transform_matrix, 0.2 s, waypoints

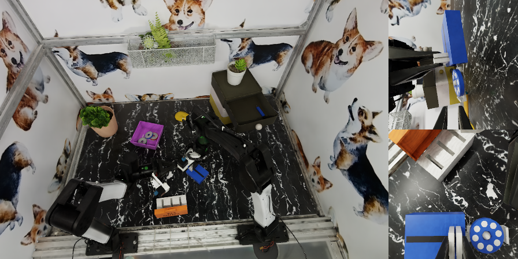R 262 -37 131, -34 32 -89, 71 70 -2, 14. L 273 54 118, 25 -95 -21, -4 21 -98, 13. Camera -110 -26 954, 56 -3 -83, -6 -100 -1
right matrix: -0.618 0.710 -0.338 0.262 0.634 0.704 0.320 -0.037 0.465 -0.016 -0.885 0.131; gripper: 0.014
left matrix: -0.968 -0.041 0.247 0.273 -0.250 0.210 -0.945 0.054 -0.013 -0.977 -0.213 0.118; gripper: 0.013

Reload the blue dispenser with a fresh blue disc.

right matrix: -0.544 0.784 -0.300 0.299 0.691 0.621 0.370 -0.030 0.476 -0.006 -0.879 0.115; gripper: 0.000
left matrix: -0.968 -0.042 0.248 0.273 -0.251 0.209 -0.945 0.054 -0.012 -0.977 -0.213 0.118; gripper: 0.012
